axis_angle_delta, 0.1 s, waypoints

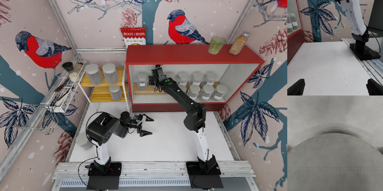R 570 -38 267, 85 2 -52, 4 -100 2, 80. L 224 12 151, -17 -99 0, -99 17 2, 91. Camera -123 66 883, 65 0 -76, -1 -100 0

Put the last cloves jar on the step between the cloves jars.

right position: 0.6 0.6 -1.5; rotation: 0.30 -0.95 0.06 1.6; gripper: 7.4
left position: 0.0 0.0 0.0; rotation: 0.86 -0.28 0.43 0.6; gripper: 9.2
